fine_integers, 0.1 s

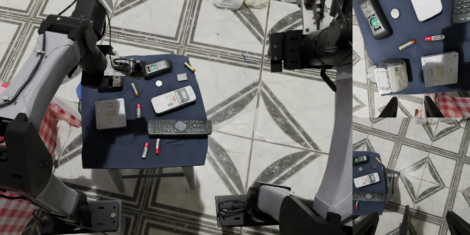R 277 -269 310, 50 1 -86, 4 -100 1, 92. L 337 143 126, 15 -9 -98, -98 9 -16, 37. Camera -43 -28 814, 36 0 -93, -4 -100 -1
27715,-26851,30997,-30309,-608,-8160,9200,33735,14319,12617,-20658,22871,-2599,3663

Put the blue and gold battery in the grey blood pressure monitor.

27715,-26851,30999,-30308,-608,-8161,9200,34422,12774,10450,-17665,25260,-1472,3585
